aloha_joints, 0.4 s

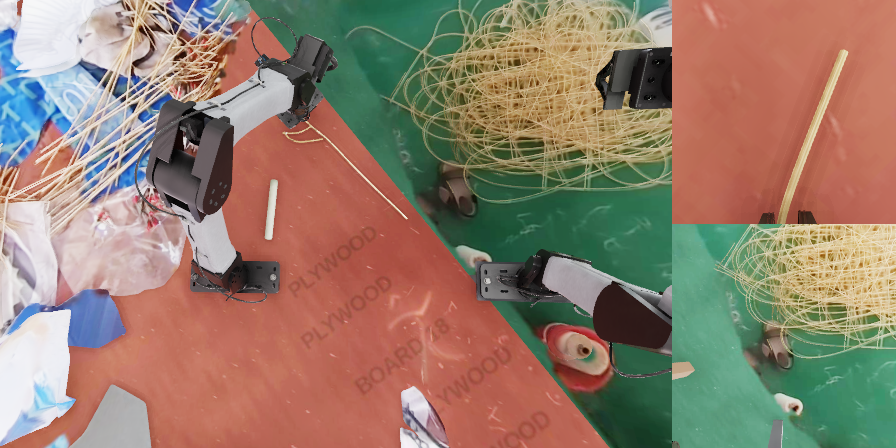R joints -13 76 98 -84 -7 -12, 272 -352 318, 49 1 -87, 1 -100 0, 92. L joints -26 117 76 -38 -21 -67, 391 188 15, 30 25 -92, 68 -73 3, 11. Camera -5 -6 844, 15 11 -98, 2 -99 -11
[-0.449, 2.046, 1.323, -0.671, -0.362, -1.169, 0.12, -0.227, 1.322, 1.715, -1.461, -0.125, -0.211, 1.00]

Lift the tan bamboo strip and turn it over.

[-0.449, 2.046, 1.325, -0.669, -0.364, -1.169, 0.00, -0.227, 1.322, 1.715, -1.461, -0.125, -0.211, 1.00]
